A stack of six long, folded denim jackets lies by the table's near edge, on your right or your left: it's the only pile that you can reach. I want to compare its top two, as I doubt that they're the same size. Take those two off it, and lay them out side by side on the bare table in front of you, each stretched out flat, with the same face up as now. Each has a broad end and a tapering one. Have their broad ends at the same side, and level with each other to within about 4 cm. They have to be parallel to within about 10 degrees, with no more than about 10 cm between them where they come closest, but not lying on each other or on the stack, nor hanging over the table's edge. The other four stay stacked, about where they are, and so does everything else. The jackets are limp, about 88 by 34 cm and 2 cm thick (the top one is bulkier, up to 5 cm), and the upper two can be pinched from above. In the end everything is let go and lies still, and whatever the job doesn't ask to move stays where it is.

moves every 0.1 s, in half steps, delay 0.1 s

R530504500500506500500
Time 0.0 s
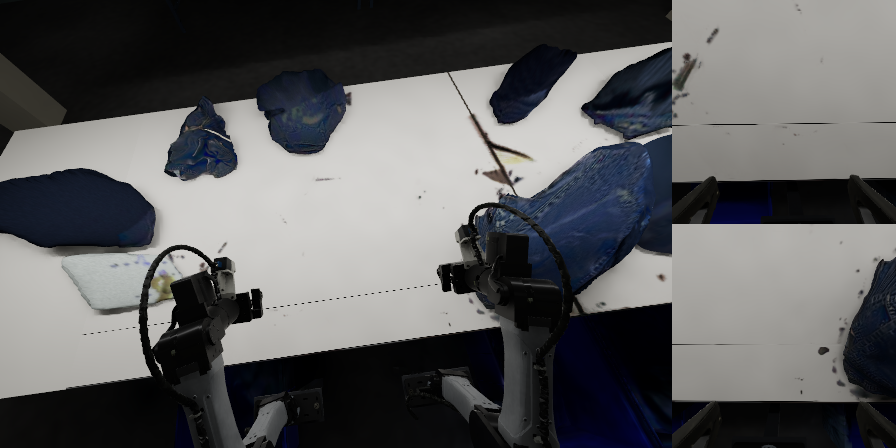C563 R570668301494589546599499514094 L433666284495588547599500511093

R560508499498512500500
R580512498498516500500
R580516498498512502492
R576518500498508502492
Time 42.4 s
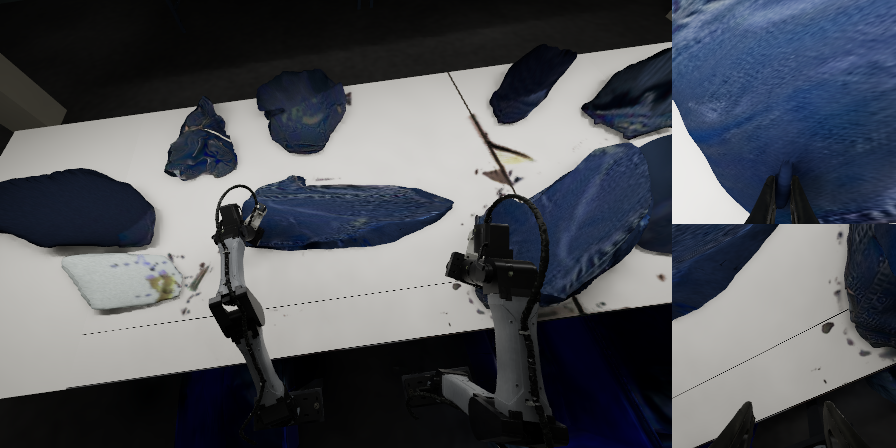C563 R575681304504594534594509466049 L411729361503587550587522456012

L516488507
L516492505
L516498505
L516504503
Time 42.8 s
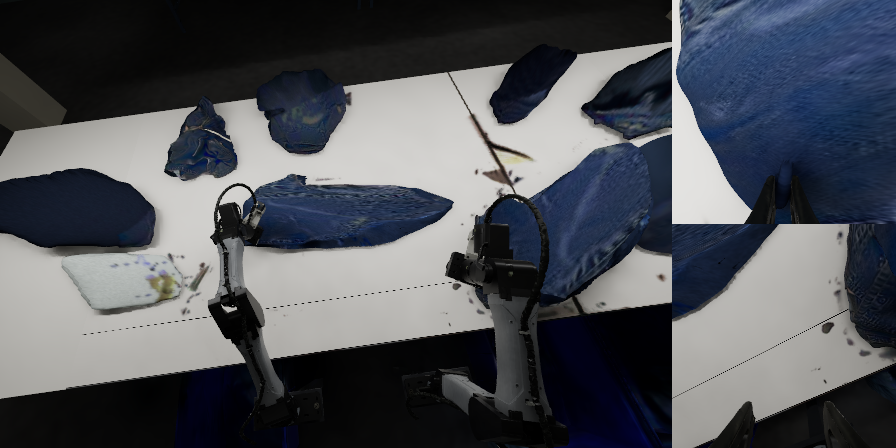C563 R575681304504594534594509466049 L411727362502586552588523458012

L516506503
L516506503
L514506503
L510506501
L508506500
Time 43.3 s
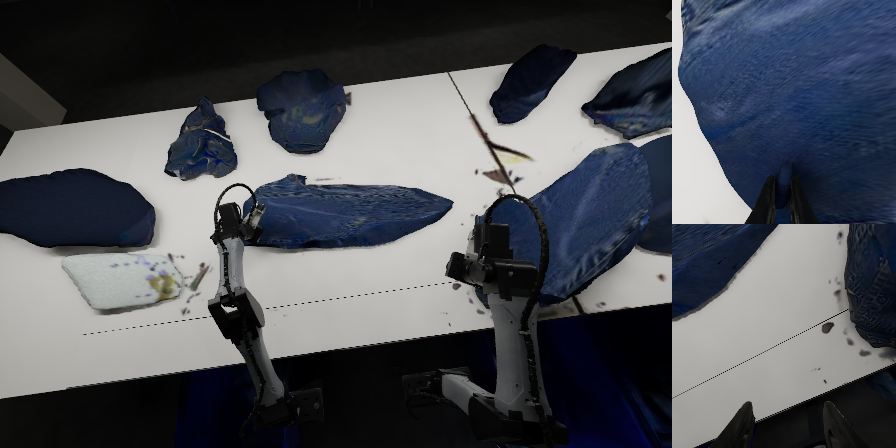C563 R575681304504594534594509466049 L411727362502586552588524458012

L508504500
L508504500
L508504500
L508504500
L506502500
L506502500
L506504500
L506502500
L506502500
L506502500
L506502500
L506502500
L504502500
L504502500
L504502500
L504502500
L483502515508500506490
L464504530515498515490
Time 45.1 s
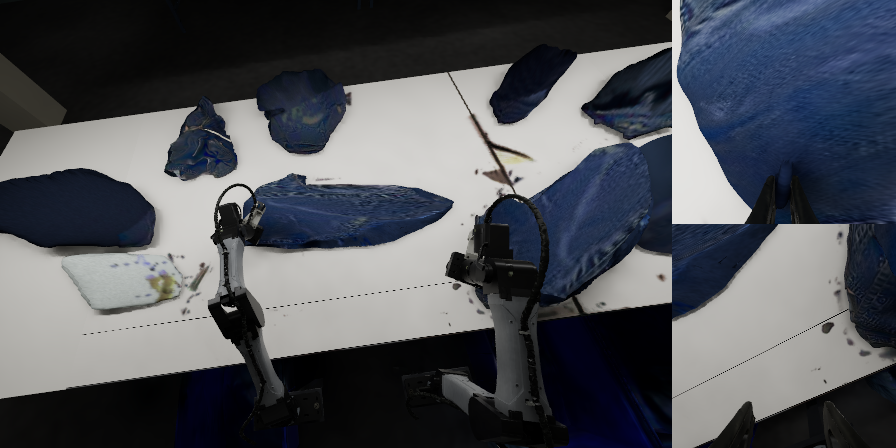C563 R575681304504594534594509466049 L411727362502585552588523458012

L446504545523498523490
L427510554526496531490
L413518555526494535490
L405528551524490537490
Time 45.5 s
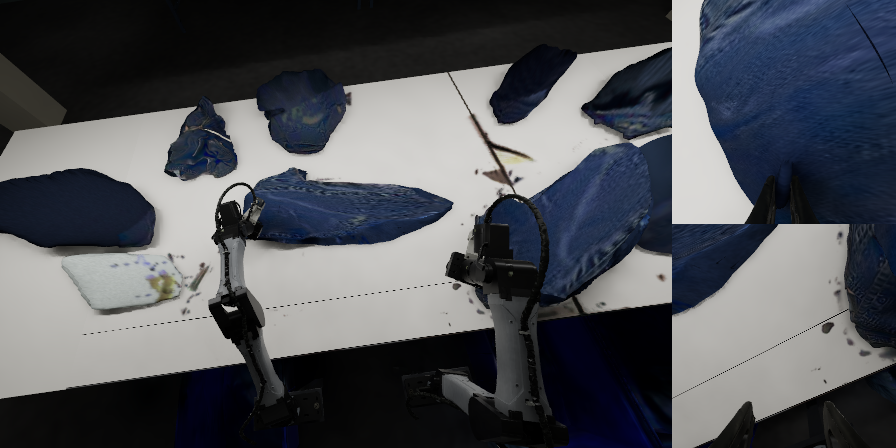C563 R575681304504594534594509466049 L409723368500579562585532459012

L410534535514488533490
L404530527512486535490
L401522521512486535490
L399514521514484535490
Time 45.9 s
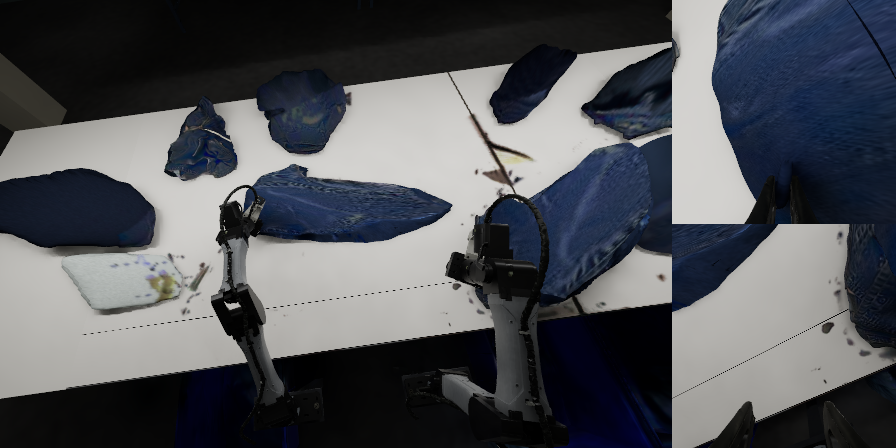C563 R575681304504594534594509466049 L407727375496573569582541461012

L397514519512482535490
L401514509508482530490
L402518503504482530490
L402522499503482528490
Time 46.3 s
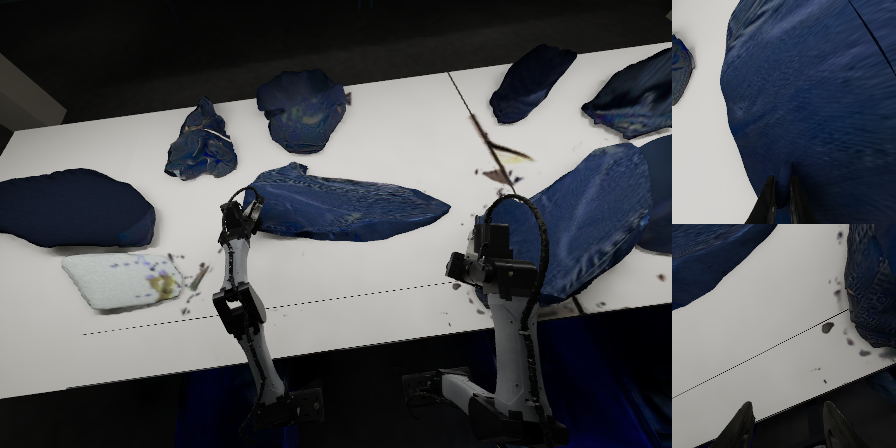C563 R575681304504594534594509466049 L405727378494568573580548463012

L402526499502482530490
L400530497502482530490
L400532497502482530490
L402532493501480528490
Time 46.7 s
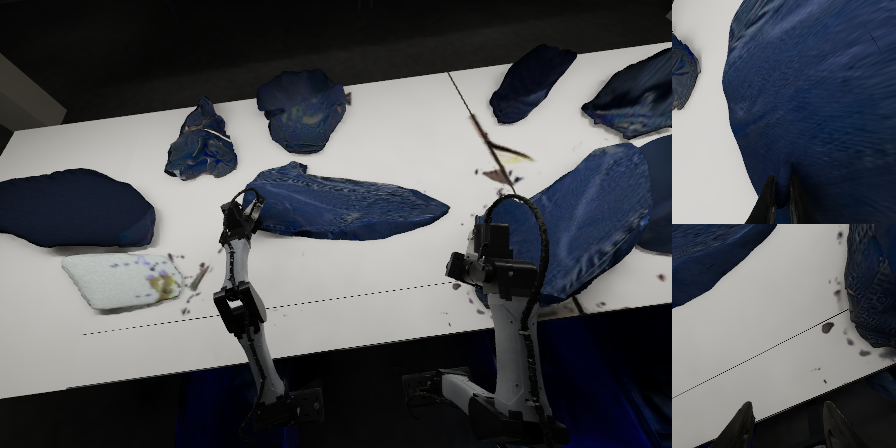C563 R575681304504594534594509466049 L404728380492566575578551463012

L404530489499480526490
L407528485497480524490
L407526483497480524490
L407526483497480522490
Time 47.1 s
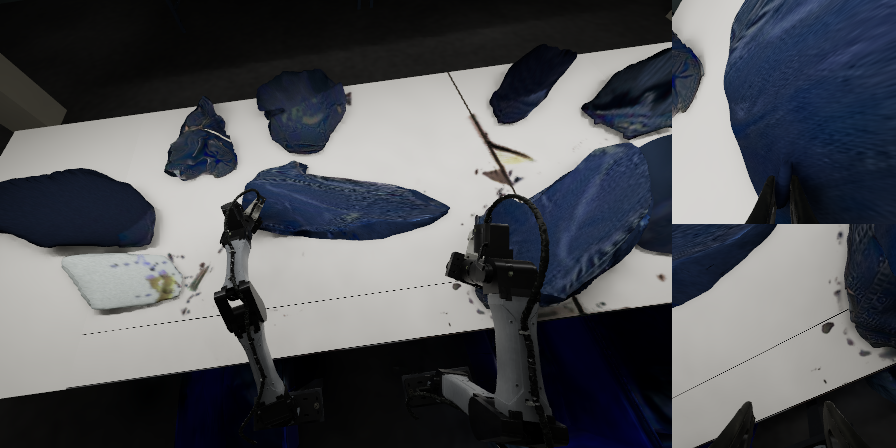C563 R575681304504594534594509466049 L403728381491564576577553464012

L407526483497480522490
L413526481495478520490
L427520480493480518490
L447512481493482514490
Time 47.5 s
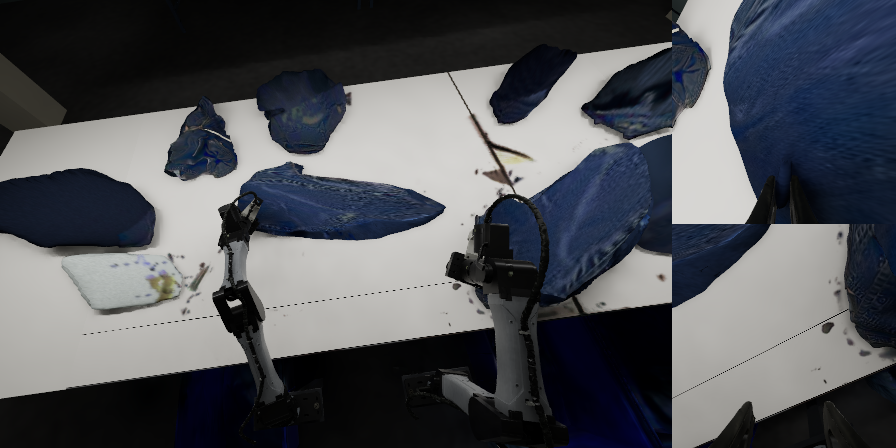C563 R575681304504594534594509466049 L398730381487563577574557466012

L467506486494484508490
L484506491496488504490
L494506494496490502490
L496506496496492500490
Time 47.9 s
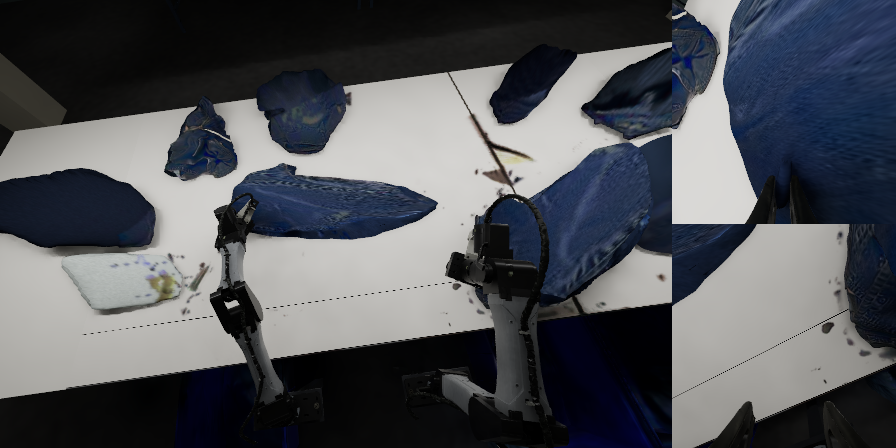C563 R575681304504594534594509466049 L392731379481563576573561468012

L498506496496494500490
L502506498
L506506498
L508506498
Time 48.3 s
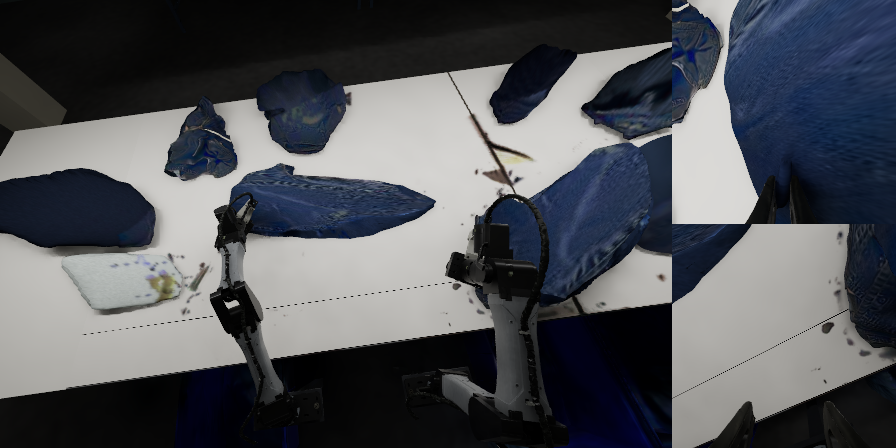C563 R575681304504594534594509466049 L391731379478563574572562469012

L508506498
L510504501
L508504500
L508504500
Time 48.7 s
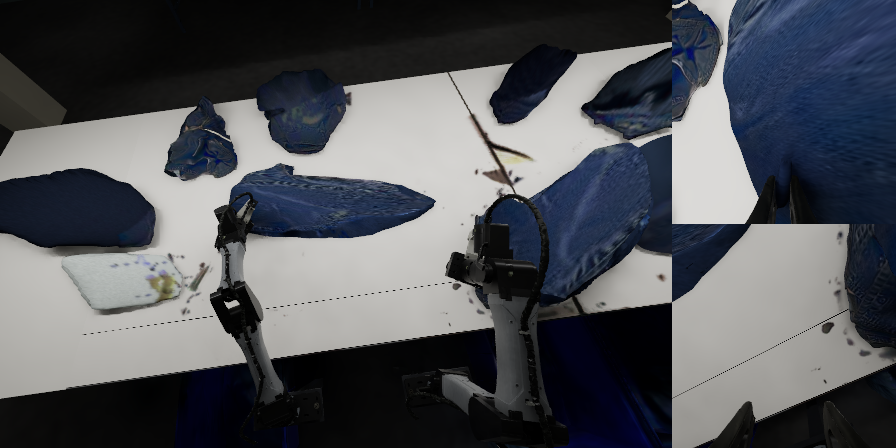C563 R575681304504594534594509466049 L391731379477563574573561470012

L508504500
R481516515502496500494 L508504500
R460532530502492500494 L508502500
R444548545502488500500 L508502500
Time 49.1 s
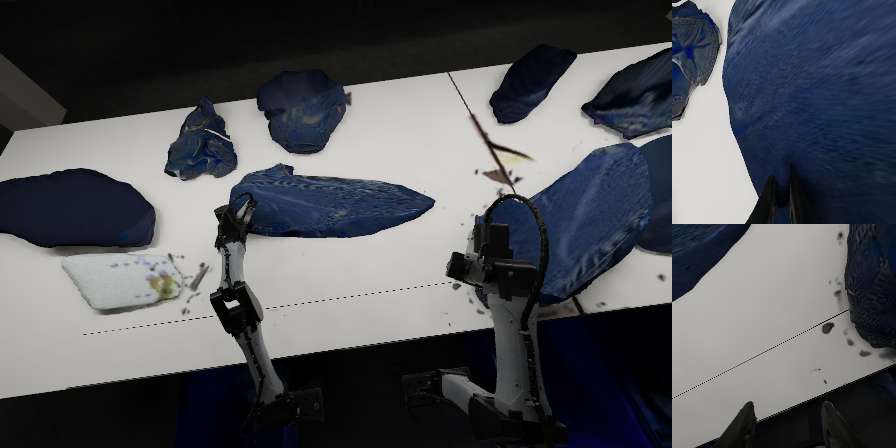C563 R574682304504594534594509467045 L391731379477564574573561470012

R454540540502492500500 L508502500
R458540546504494500492 L508502500
R457538548506494498492 L508502500
R445546555506492498500 L506502500
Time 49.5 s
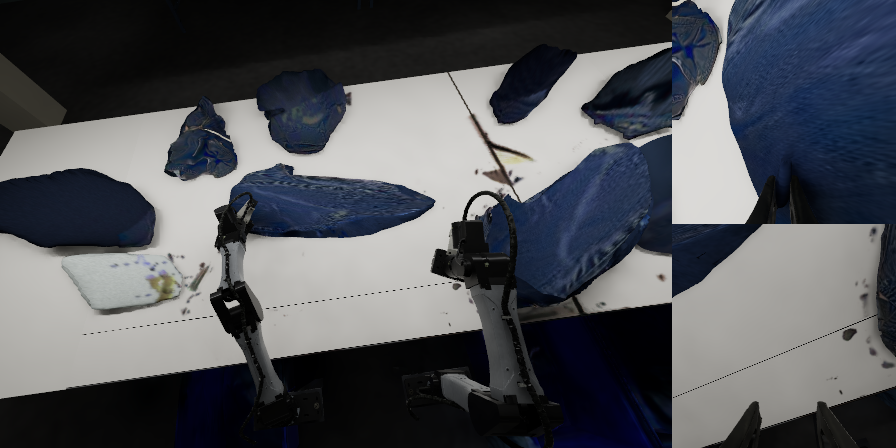C563 R566689310500594534596510473038 L391731379477564574573561470012

R458538544504494498500 L506502500
R460538544504494498492 L506502500
R457540548506494498492 L506502500
R445548553506490498500 L506502500
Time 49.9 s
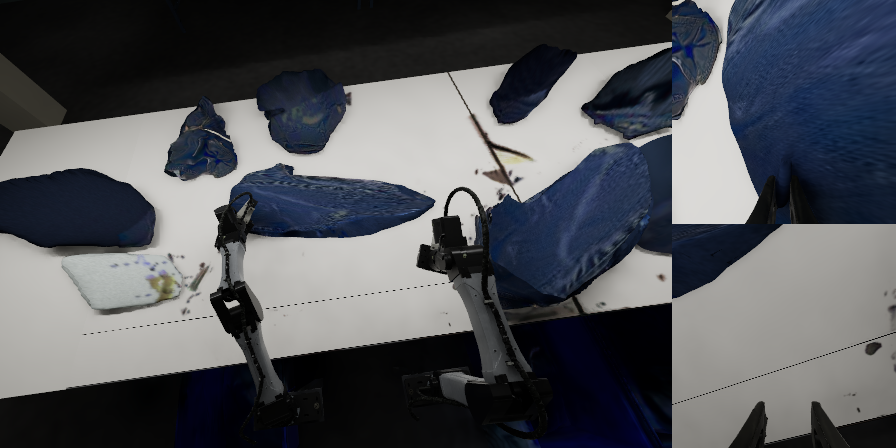C563 R559695316498594534597510478031 L391731379477564574574561470012

R456542542504494498500 L506502500
R456540542504494498493 L506502500
R454540546506494498493 L506502500
R443548553506490498500 L506502500
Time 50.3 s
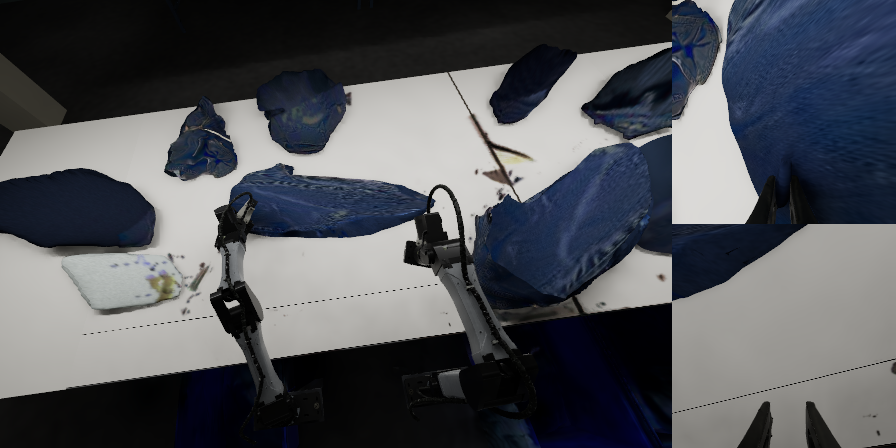C563 R551702322496594534598510483024 L391731379477564574574561470012

R456538542506492498500 L506502500
R456534546508494500492 L506500500
R451530549508492500492 L506500500
R439540557508490500500 L506500500
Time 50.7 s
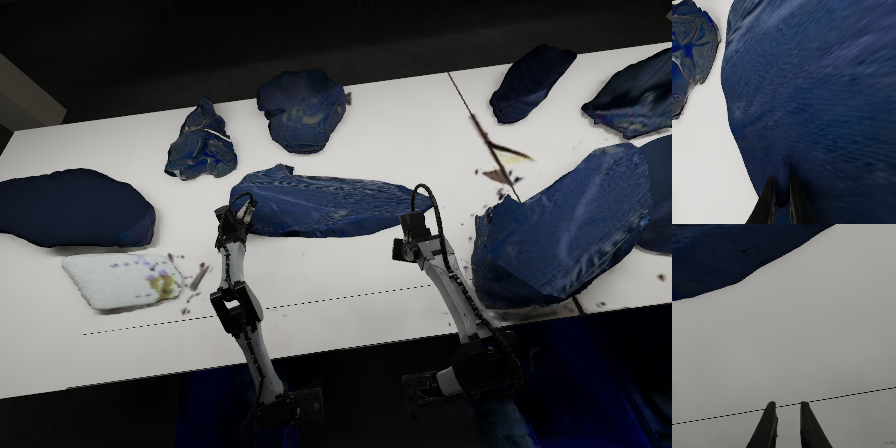C563 R544709328494594534599510489016 L391731379477564574574561470012

R449532547506492500500 L506498502
R449528547508492500494 L506498502
R447524553510492501494 L504498500
R435532561510488503500 L504498502
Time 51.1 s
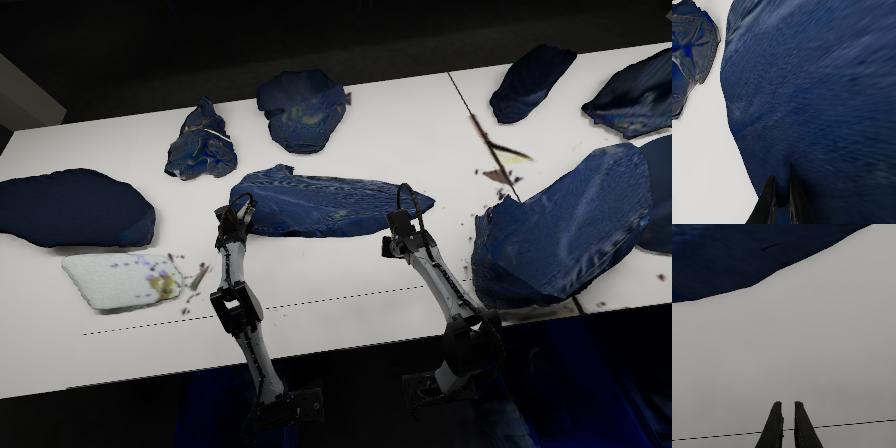C563 R537716333492594533599510494009 L391732379477564574574561470012

R447528547508490500500 L504498500
R448532543508490500500 L504498500
R445530547508490502500 L504498502
R439534555510488503500 L504498500
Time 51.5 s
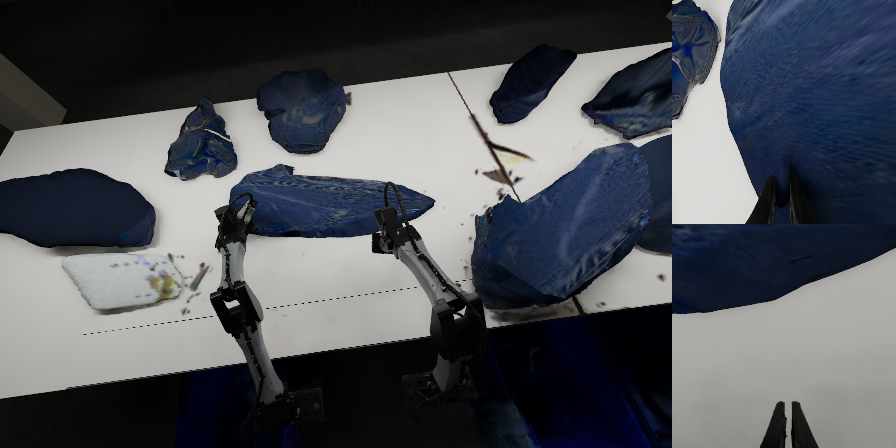C563 R530723340491594533599511498007 L391732379477564574574561470012

R443546549508490502493
R454554540506492500493
R462554534506494500500
R468552534506496502500
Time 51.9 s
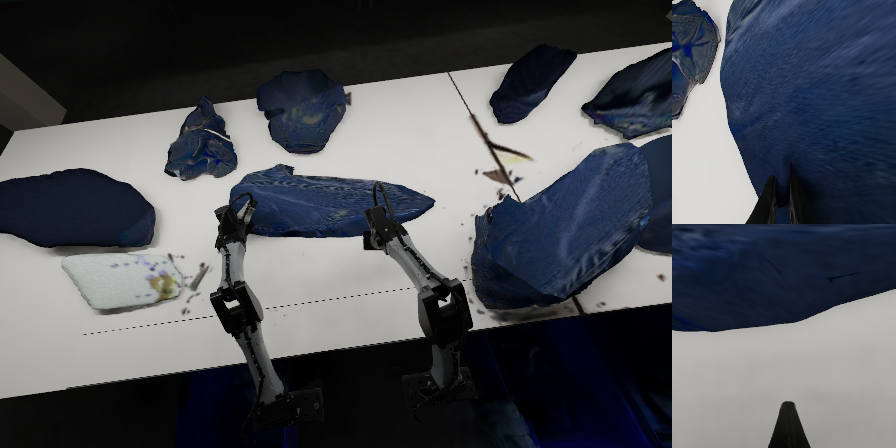C563 R523731345489594533599511501000 L391732379477564574574561470012

R470552532506496502500
R470552534508496502500
R474534543508498502500
R477516551508498502500
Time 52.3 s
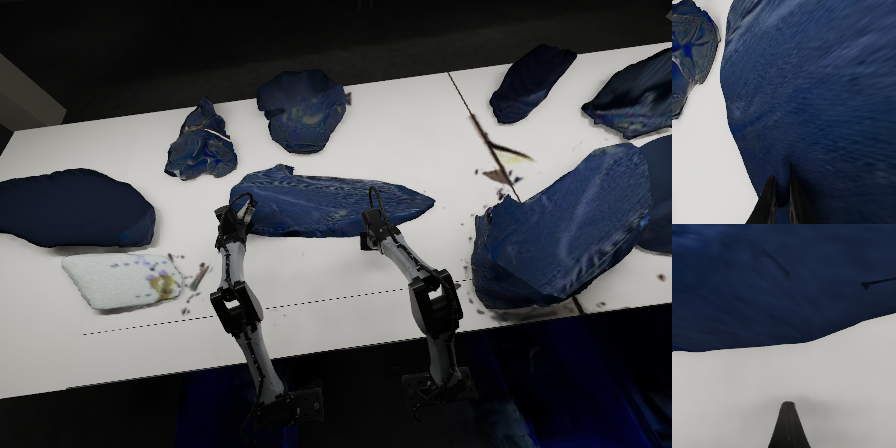C563 R521741349489594533599511502000 L391732379477564574574561470012

R481500557508498502500
R487494555506498500500
R496502544
R500512532
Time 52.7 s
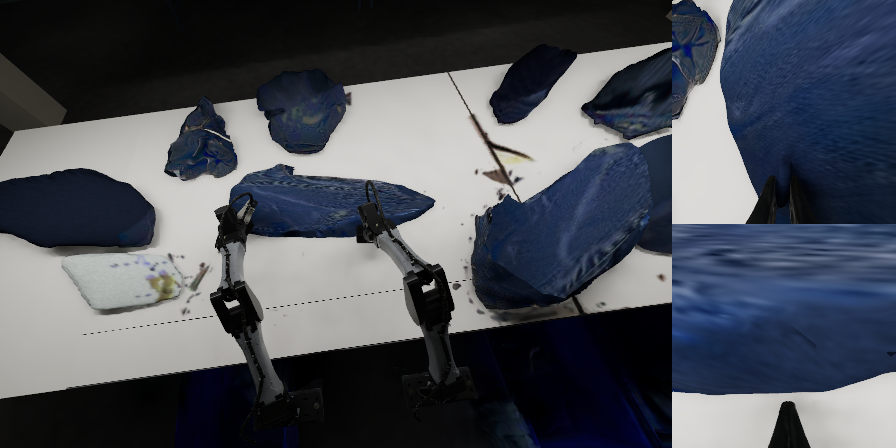C563 R518740358487592537599512503000 L391732379477564574574561470012

R505514528
R503504526
R503504528
R502504532
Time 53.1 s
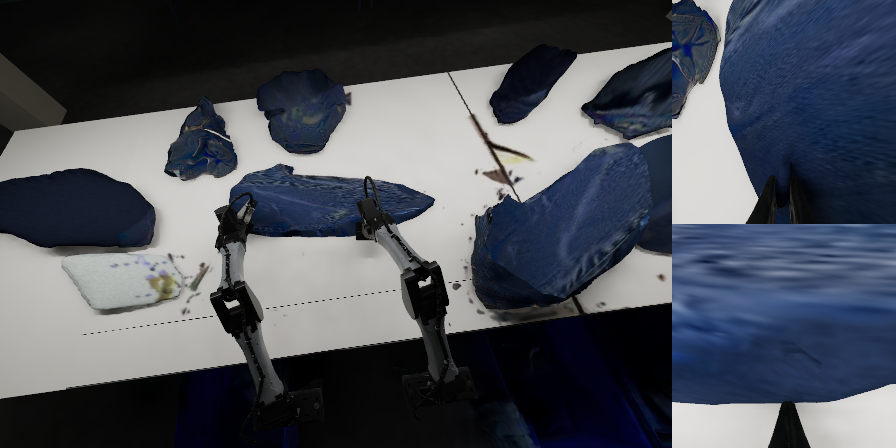C563 R518742359488593533599511503000 L391732379477564573574561470012

R504504538506498500500
R504504542508498500500
R504506544508498500500
R502506538508500500500
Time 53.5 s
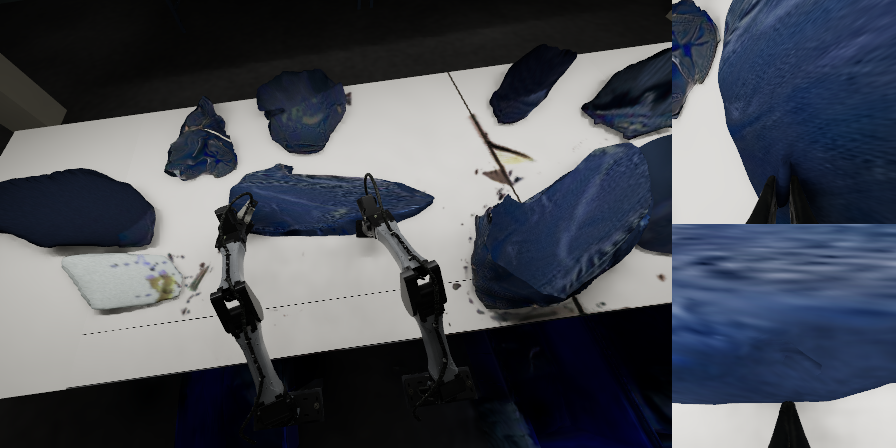C563 R518741361488594532599511503000 L391732379477564573574560470011

R500506532508500500500
R501508526510500501500
R501506526510500501500
R501506524510500501500
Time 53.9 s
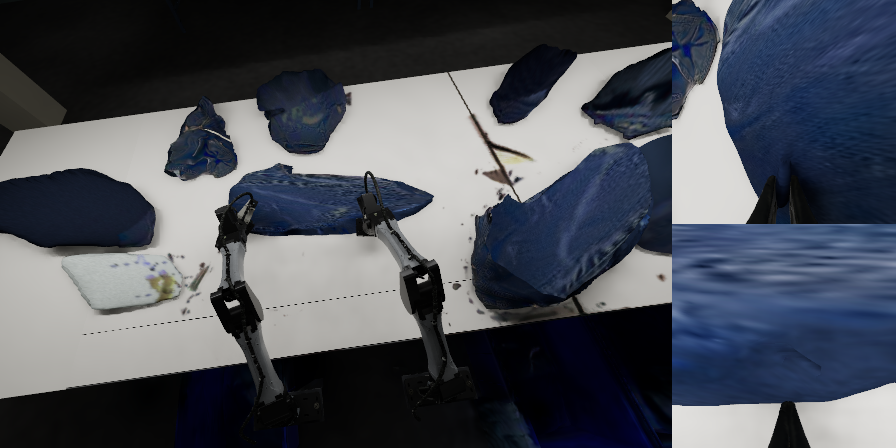C563 R518741363488594532599511503000 L391732379477564573574560470011

R501508524510500501500
R501506524510500501500
R501508522508500500500
R499508518506500500500
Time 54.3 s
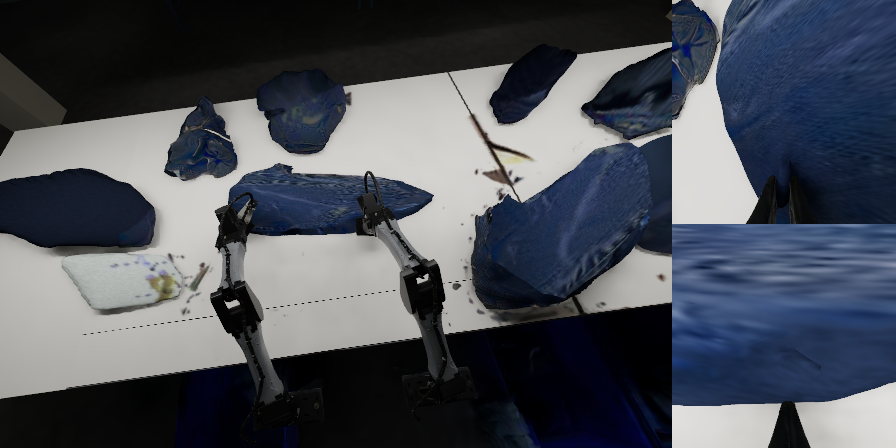C563 R518741364488594533599512504000 L391732379477564573574560470011

R499506514
R499506512
R499506510
R500506508
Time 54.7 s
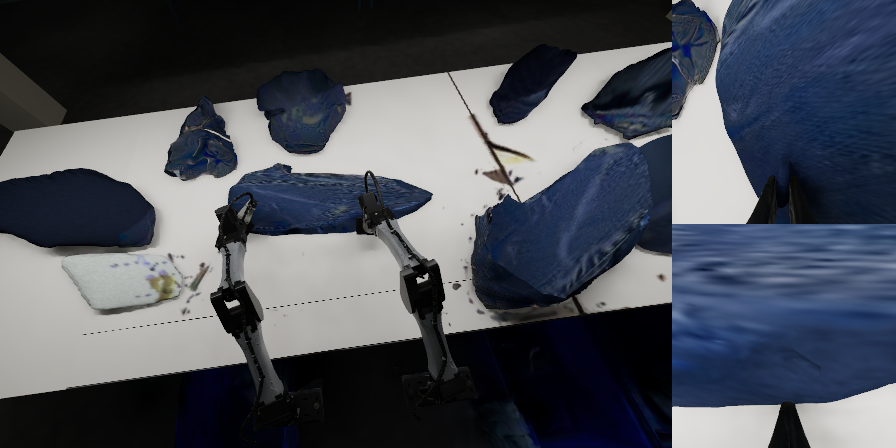C563 R518741365488593534599512504000 L391732379477564573574560470011

R500506506
R500506506
R500506506
R500506504
R500506504
R500506504
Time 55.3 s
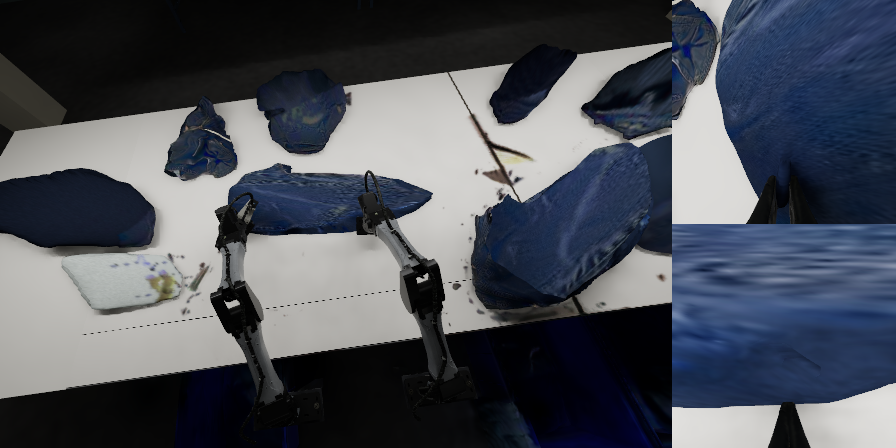C563 R518741365487593535599512504000 L391732379477564573573561470011

R500506504
R500506502
R500506502
R500506502
R500506502
R500506500
R500506500
R500506500
R500506500
R500506500
R500506498
R500506498
R500506498
R500506498
R500506496
R500506496
R500506496
R500506496
R500506496
R500506496
R500506496
R500506496
R500506496
R499496480 L500506500500498498524
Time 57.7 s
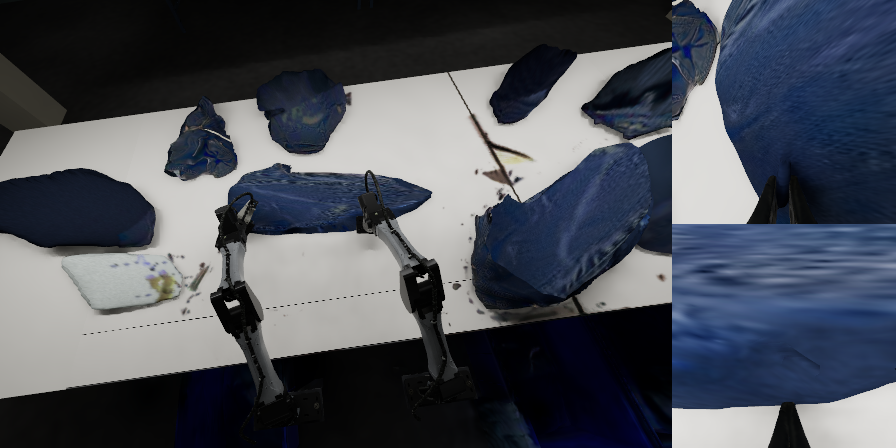C563 R518741366488592536599512504000 L391731379477564573573561469011

R498486464 L500510500500498498524
R507460452498500500514 L500502496500500500520
R517436441494500498509 L504492494
R527414435490500495506 L505486490500504506500
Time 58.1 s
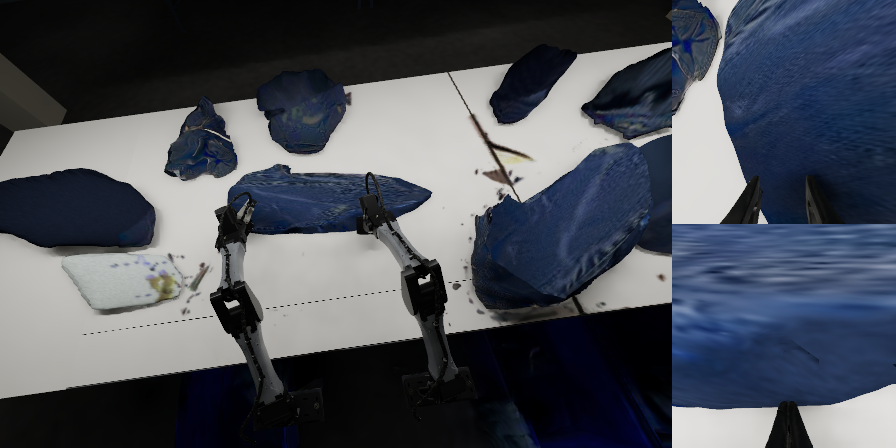C563 R519741366487591539599513504007 L391732378478564573576558472034

R544382432492502498506 L507456474500506508505
R562356429492504498508 L512424461502506508505
R556380435492504498512 L505424472503506510505
R560398435490504495508 L502420466501506512500
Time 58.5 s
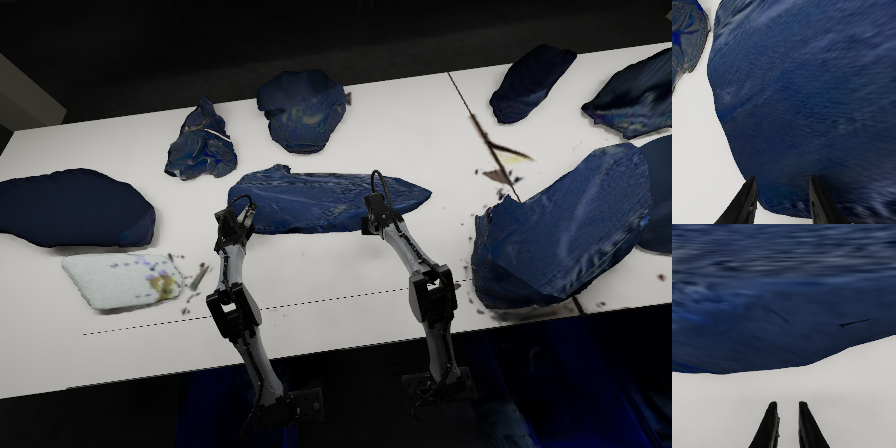C563 R524730362488591540599512503018 L394729372480568571578555470039

R560424427484502493500 L502438454493504510500
R568432418480502493500 L508462428482506507500
R550438427482502495500 L501476448486506507500
R558430429484502495507 L497474444485506509500
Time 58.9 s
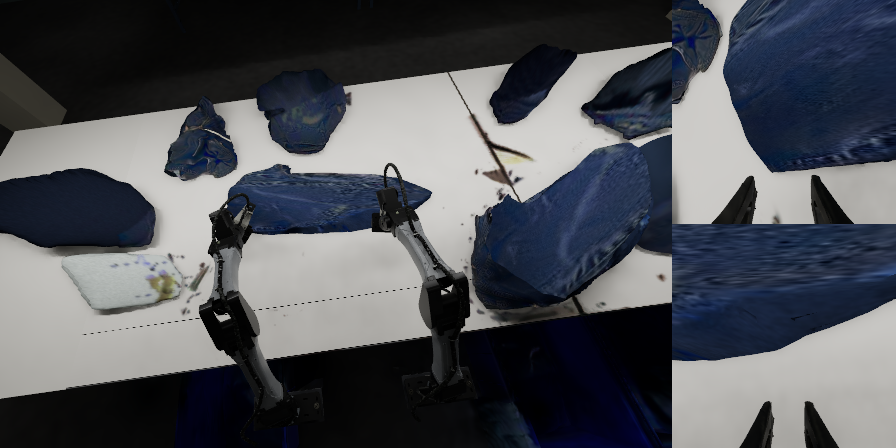C563 R533722360491591540599511499024 L397720364480570569578553468040

R562426429486504495507 L499474438483506509500
R572422424484504495500 L504472422478508509500
R558428429486504497500 L501470444483508509500
R560426427486504497507 L499466442483508509500
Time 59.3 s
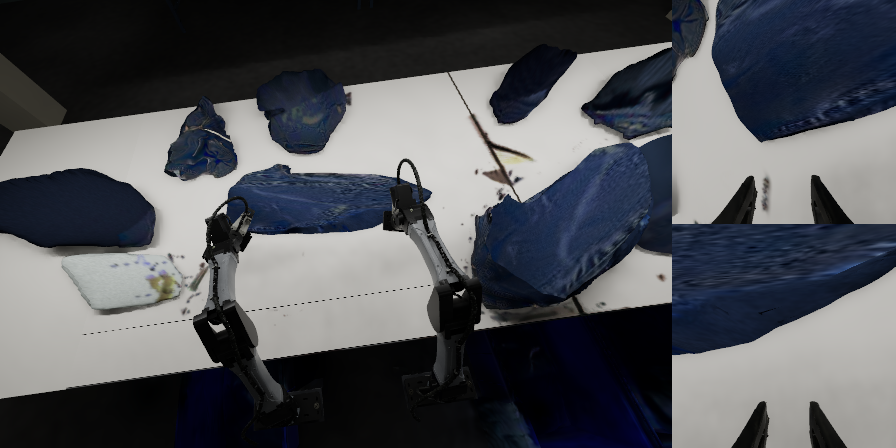C563 R543716357494592539599509495030 L399716354482575563579549464040

R560428425486502495507 L501472434479508509500
R568422421484502495500 L504478418474508507500
R552426427486502497500 L501482436479508509500
R556420429488502497507 L499478434479508509500
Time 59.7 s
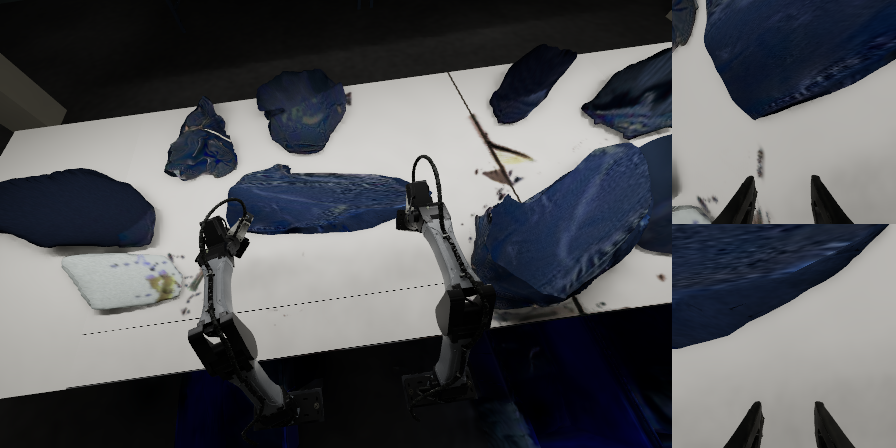C563 R553711354497593537599507492037 L401711345484580557580545460040

R556416427490502497507 L502480428478508509500
R562412423488504497500 L502478416474508507500
R546418428490502497500 L497482434479508509500
R550422427490502497500 L498480430478508509506
